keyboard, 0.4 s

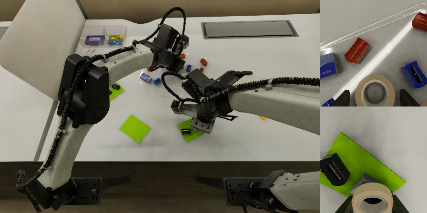R 135 509 164, 0 100 0, 39 -1 92, 46. L 65 521 460, 46 77 45, 70 0 -71, 63. Camera 541, -2 91 42, 100 3 0

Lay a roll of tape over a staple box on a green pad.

R> a1 w1 z15 L> d1 f1 s1 e1 x27
